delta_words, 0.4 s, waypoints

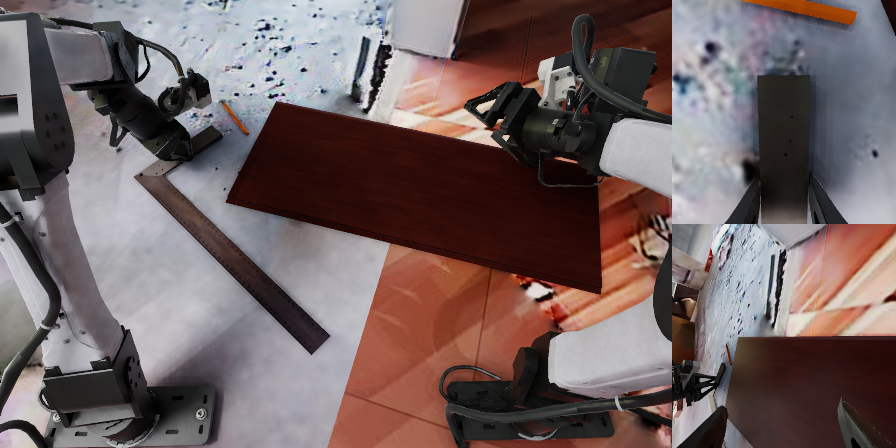R 230 479 493, -48 52 71, 70 71 -5, 77. L -269 602 541, 24 94 23, 72 -1 -69, 33. Camera 617, 1 84 54, 100 -1 0

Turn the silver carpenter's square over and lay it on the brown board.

R left 14 up 1 away 1 ccw 1 tipleft 2 close 12 L right 1 up 19 near 1 ccw 1 tipright 1 close 33
